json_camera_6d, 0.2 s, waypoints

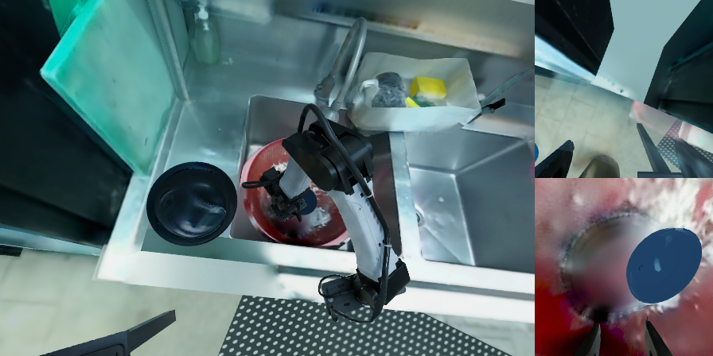R 81 113 866, 16 26 95, 85 -52 0, 37. L -565 43 235, -24 -11 96, 96 -20 22, 92. Camera 939, 12 -38 -92
{"right": {"position": [0.081, 0.113, 0.866], "rotation": [-0.498, -0.811, 0.307, 0.853, -0.522, 0.003], "gripper": 0.037}, "left": {"position": [-0.565, 0.043, 0.235], "rotation": [-0.168, -0.973, -0.158, 0.955, -0.200, 0.218], "gripper": 0.092}}

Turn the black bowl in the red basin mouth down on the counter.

{"right": {"position": [0.081, 0.106, 0.868], "rotation": [-0.505, -0.810, 0.298, 0.845, -0.534, -0.021], "gripper": 0.036}, "left": {"position": [-0.565, 0.043, 0.235], "rotation": [-0.168, -0.973, -0.158, 0.955, -0.200, 0.218], "gripper": 0.092}}
